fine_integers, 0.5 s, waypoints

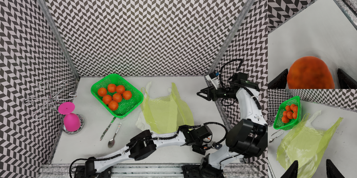R 366 -313 260, 47 67 -58, 60 -72 -35, 48. L 150 -357 30, 4 -71 -71, -87 32 -37, 89. Camera -120 67 903, 63 1 -78, 0 -100 -1
36561,-31297,26048,-22815,-6105,-9346,4844,15029,-35704,3032,13422,-22435,9577,8856

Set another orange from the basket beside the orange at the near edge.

36555,-31292,26042,-22817,-6110,-9353,4760,14401,-20772,16933,13618,-22508,9235,8882
